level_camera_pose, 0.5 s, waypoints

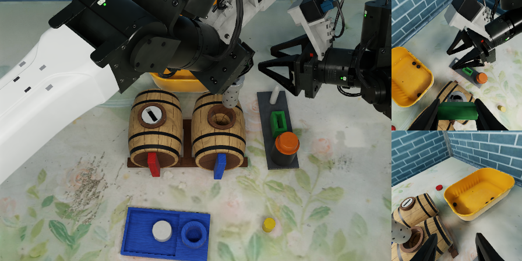R 127 557 427, -84 35 41, 50 23 83, 48. L 53 455 355, 53 73 44, 63 0 -77, 44. Camera 730, 0 89 46, 100 0 0
R532639357416535541550523583048 L513614339553573544563500423044

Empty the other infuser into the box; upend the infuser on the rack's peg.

R532639357416536541550523583048 L514610340569566529561469428000
